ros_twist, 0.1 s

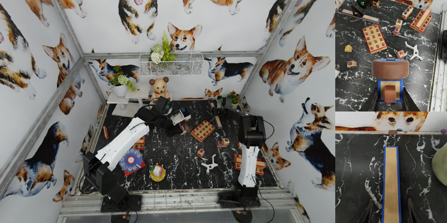R 593 -328 43, 70 2 -71, 3 -100 0, 52. L 275 -1 274, 18 -65 -74, -95 -30 4, 31. Camera -130 71 884, 65 -2 -76, -3 -100 0

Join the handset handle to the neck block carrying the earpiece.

right_twist: {linear: {x: 0.049, y: -0.002, z: -0.042}, angular: {x: 0.00, y: 0.00, z: 0.00}}
right_gripper: {position: 0.051}
left_twist: {linear: {x: 0.000, y: 0.000, z: 0.000}, angular: {x: 0.00, y: 0.00, z: 0.00}}
left_gripper: {position: 0.000}
